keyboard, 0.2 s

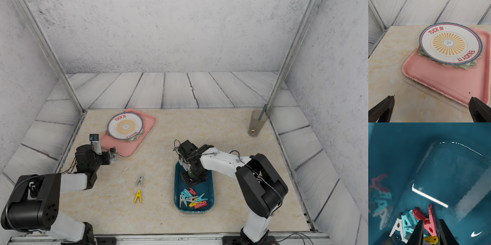R 24 833 390, -18 98 1, 87 15 47, 22. L -387 786 540, -5 45 89, 100 2 5, 93. Camera 875, 0 74 67, 100 0 0

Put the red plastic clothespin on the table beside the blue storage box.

R> a2 f8 x1
